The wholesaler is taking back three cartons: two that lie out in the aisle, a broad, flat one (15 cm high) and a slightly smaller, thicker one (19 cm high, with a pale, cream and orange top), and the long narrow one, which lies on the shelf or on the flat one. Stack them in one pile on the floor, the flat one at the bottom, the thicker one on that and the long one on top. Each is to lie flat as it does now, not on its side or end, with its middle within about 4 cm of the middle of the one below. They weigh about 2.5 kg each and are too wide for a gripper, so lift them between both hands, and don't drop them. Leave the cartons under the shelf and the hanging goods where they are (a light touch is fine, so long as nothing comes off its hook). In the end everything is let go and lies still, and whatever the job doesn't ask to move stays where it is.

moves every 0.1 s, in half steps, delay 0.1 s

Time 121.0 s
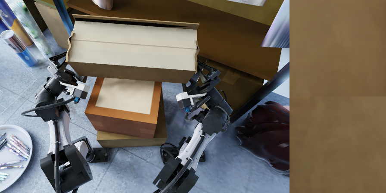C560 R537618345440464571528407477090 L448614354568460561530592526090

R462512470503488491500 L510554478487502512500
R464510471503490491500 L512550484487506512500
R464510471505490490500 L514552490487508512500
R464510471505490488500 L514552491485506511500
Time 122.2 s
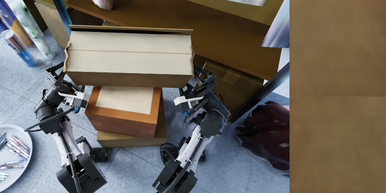C560 R535622344437467570530406483090 L445618348563463568529593524090

R467500473509492487500 L518540503489510512500
R467500475509492487500 L517540501491512511500
R467498473510492486500 L519538500491512511500
R467496473510490486500 L518540503491512511500
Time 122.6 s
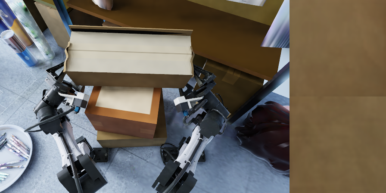C560 R535622344437467571530406484090 L445619348563463568528593524090

R466498471510490486500 L516540505489510512500
R467498473510490486500 L516540505488510510500
R467498473510490486500 L516540505489512512500
R469498474510492486500 L518538503491512511500
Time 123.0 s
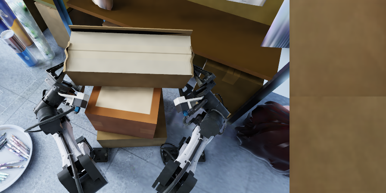C560 R535622344437467571530406484090 L445619348562463569529593524090

R469498474510492486500 L518540503489512512500
R469498474509492487500 L518540505489512512500
R469498474509492487500 L518540505489512512500
R467500475509492487500 L518542503489512512500
R467502473509490487500 L515544502487510512500
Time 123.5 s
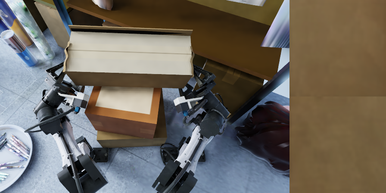C560 R535622344437467571530406483090 L445618348562463569528593524090

R464506471509488487500 L512550498485508511500
R462510470506488486500 L509554495482504510500
R460514471502486487500 L508560493478502511500
R459518469500486487500 L506562492476500510500
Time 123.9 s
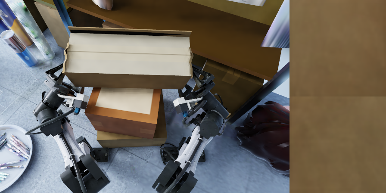C560 R534624344436469570531406486090 L444620346560464572528593523090

R456518465500486485500 L502562493474500510500
R455518463500484485500 L501564496473500508500
R456518465502484485500 L502564501473504508500
R460518466502484487500 L505564503475506508500
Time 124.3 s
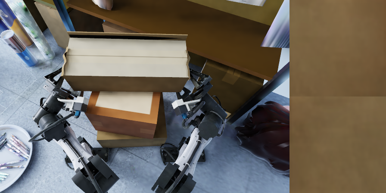C560 R532626343434472569531405491090 L443623345556469577528594518090

R461516468502486487500 L506560505476506510500
R463514469502486487500 L507560504477508507500
R466510471504490486500 L511552503482508510500
R466508471507490488500 L511550503484510509500
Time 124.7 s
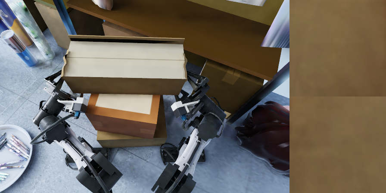C560 R531629342431475568530405496090 L441626345554474580529595512090

R468506470509490487500 L511548501486510509500
R468506472509490487500 L511546501486510509500
R469508474507488488500 L510548505484510509500
R469508474507488488500 L512548505484510509500
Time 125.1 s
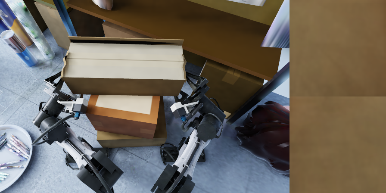C560 R530630341431476568530405497090 L441627345553474581529595511090

R469508474507488488500 L512548505486510509500
R471508475507490488500 L514546504486510510500
R472508477507490488500 L513544502488510510500
R472508477507490488500 L513542502489510512500
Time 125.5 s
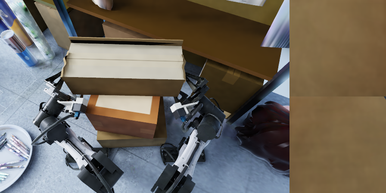C560 R530630341431476568530405497090 L441628345553475581530595509090

R472508477507490488500 L513542502488510510500
R472508477507490488500 L514542504488510510500
R472508477507490488500 L514542504488510510500
R472506477507490488500 L514542504489512512500
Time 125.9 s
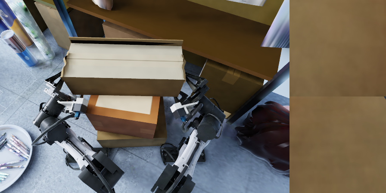C560 R530630341431476568530405498090 L441628345552475582530595509090

R472506477509490487500 L514542504489512512500
R472506477509490487500 L514542504488512510500
R472506477509490487500 L514542504488512510500
R472506477509490487500 L514542504489512512500
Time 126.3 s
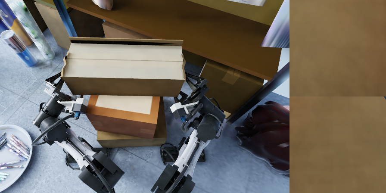C560 R530630341431476568530405498090 L441628345553475581530595509090

R475512480505492488500 L510546505486512509500
R478516484501492489500 L507552508483510505500
R485528492494492494500 L500562513475510501500
R493538498488494495500 L493572517470510497500
R499548504481496500500 L486582521464510490500
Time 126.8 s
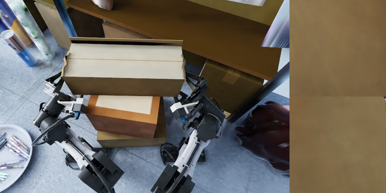C560 R530631341431477568531405499090 L441628345553476581530595509090

R507558510473496502500 L478592524455508484500
R510558512472498504500 L474594525455506482500
R513560515470498505500 L470594526454506479500
R517556516471500507500 L470588524458504479500
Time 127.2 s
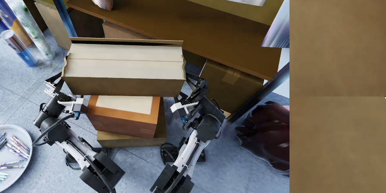C560 R530631341431477569531405499090 L441628344552476582531595508090

R520552517469502509500 L463586524459502475500
R532552522467506514500 L451584525457498469500
R538548522468508518500 L441584526455494463500
R545546524465510523500 L428586531454492451500
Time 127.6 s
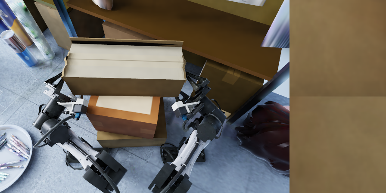C560 R533632342434478572533405501089 L440628344550477584530595508090

R555544529462514533500 L418586532453488443500
R561542529461514537500 L407586531452488431500
R561538527465514536500 L402584530452488425500
R549538523468510533500 L413584529456492430500
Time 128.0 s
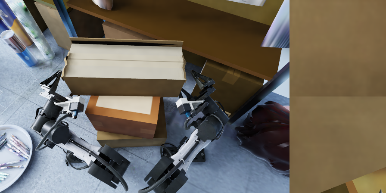C560 R540632345444478580542409505089 L434629344540478589539592506090

R543536518472508532500 L415580528459494429500
R541536517473506529500 L414576526462494430500
R541538517471506530500 L411574525464492430500
R532540515474502525500 L418572525467494435500
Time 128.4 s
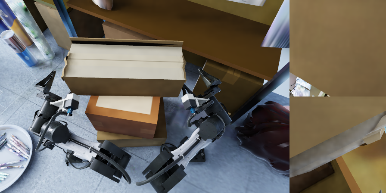C560 R544632346450476583549413505089 L431630344534479591549587502090

R527538513475502520500 L424568523471496440500
R529538514475502522500 L431576521468500445500
R529538514477502522500 L432584523464502444500
R524538511479500519500 L440586523463504448500
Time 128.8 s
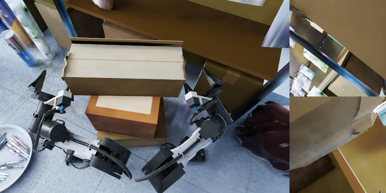C560 R547631346453476585554416506089 L425627344526472592561579507090

R527538513477500520500 L444586521464506452500
R529536512477502522500 L442586522464506450500
R522536510479500519500 L444588523463506453500
R517538509480498517500 L451588523462506459500
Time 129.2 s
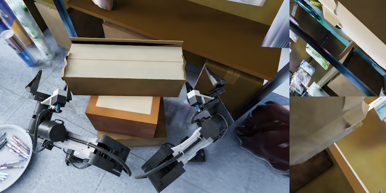C560 R549631347456475587558418506089 L423626344523469592567573508090

R516538510479498515500 L456588522464508465500
R516540510479498515500 L464586519466508471500
R513538509481498512500 L462588520465508469500
R512538507482498510500 L460588521465508469500
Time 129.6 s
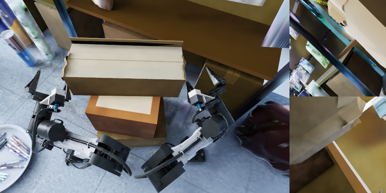C560 R550631347457476587560420507089 L421626344521469593570571508090

R508536506484496509500 L467586521466510471500
R504534507486496509500 L478578517470510476500
R501530504488496508500 L493558511477510486500
R498518501494498502500 L502538506484508496500
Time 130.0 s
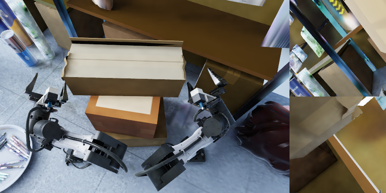C560 R551634348458479588563423512089 L417633346519475595578563501090

R498510499 L503526503487506500500
R499504498 L506514500492504502500
L504506501
hold
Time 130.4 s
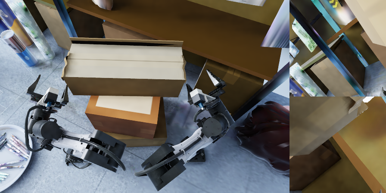C560 R551636348457481588563423514089 L417637347521481596579562495090

hold
hold
hold
L496498501501498498500
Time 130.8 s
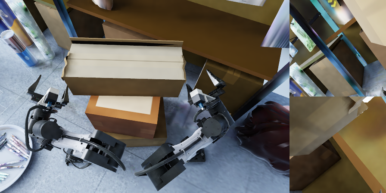C560 R551636348457481588563424514089 L417637347522481596579562494090

L490498501500498494500
L476498503500494487500
L458500507497492476500
L442500509496488468500
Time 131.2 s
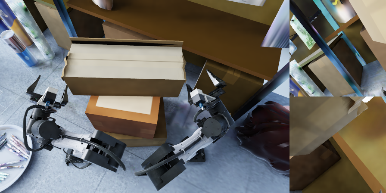C560 R551636348457481588563424514089 L414639348519483597584554493090

L431496508498486465500
L429488507498484467495
L425484506498482467495
L428478505501482468494
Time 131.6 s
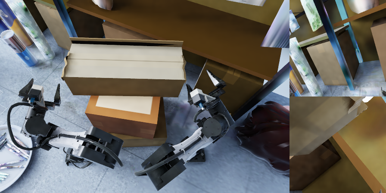C560 R551636348457481588563424514089 L405643349510485598595532495086

L428476505502480472500
L426478504501480470500
L425478502499480469500
L425478502499480469494
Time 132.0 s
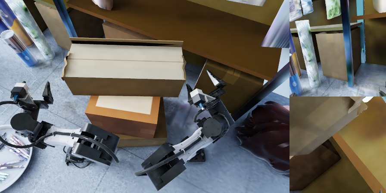C560 R551636348457481588563424514089 L392646351497488599600504504082

L427478501499480469494
L429478499499480471495
L428478497499478469500
L428478497499478469495
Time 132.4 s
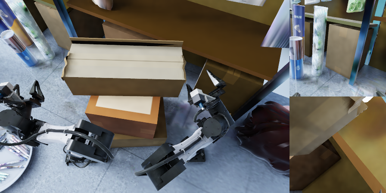C560 R551636348457481588563424514089 L381649351486495599597480513075

L428480497499478469500
L430476496499480469500
L430480496498480467500
L430480496498478467494
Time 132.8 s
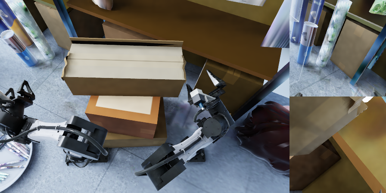C560 R551636348457481588563424514089 L371652351476504597588458523071

L432480496497478470494
L431480494497478470495
L431480492497478470500
L431482492497478470495
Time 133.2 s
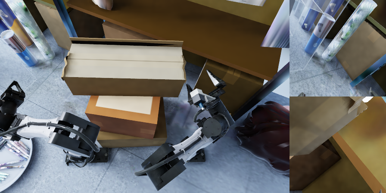C560 R551636348457481588563424514089 L362655351468515594572440534064

L433484493497478470500
L433484493499478469500
L433484493499476469500
L433486491498476467494
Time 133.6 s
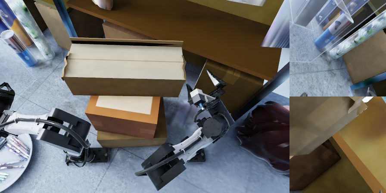C560 R551636348457480588563424514089 L355658350464525590555428542060

L434486491496476468494
L434486491496476468495
L434486491497476470500
L434488491497476470495
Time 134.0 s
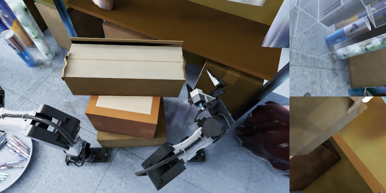C560 R551636348457480588563424514089 L346661349462540584529419551053

L434492491496474468500
L436492490496474468500
L436492490498474467500
L436494490499474469500
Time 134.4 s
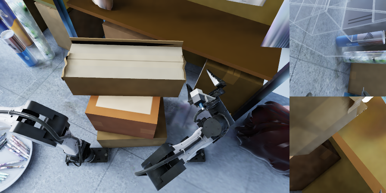C560 R551636348457480588563424514089 L339665348463551578506418557049

L437496492499472469500
L439498492496472468500
L439500492496472468500
L439500492497472470500
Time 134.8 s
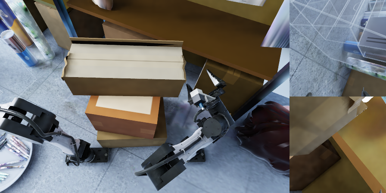C560 R551636348457480588563424514089 L331669346467563570478423559049

L441504491499470469500
L441506493499470469500
L441508491499468469500
L443510490499468469500
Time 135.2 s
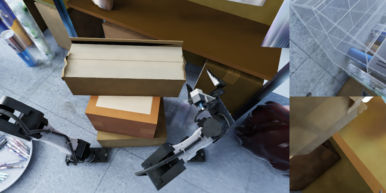C560 R551636348457480588563424514089 L325673345472572564454432557049

L443512490498466467500
L443514492499466469500
L443516492497464470500
L448516493498464471500
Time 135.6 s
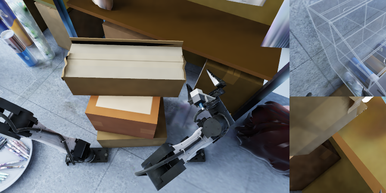C560 R551636348457480588563424514089 L320677344478578558436443551049

L450514494499468477500
L456512495499472482500
L469504495501480489500
L472502496500482494500
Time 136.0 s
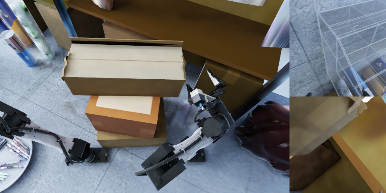C560 R551636348457480588563424514089 L314681344482583553421456542049

L474500496500482494500
L472504496500482492500
L474510496501484491500
L476508497500486494500
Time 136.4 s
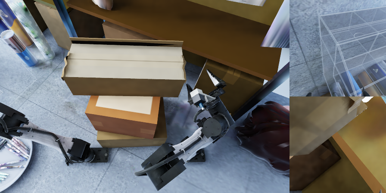C560 R551636348457480588563424514089 L313682344483584552417459537049

L479504498501488496500
L479502498501488496500
L480500498501490498500
L483500499500492500500
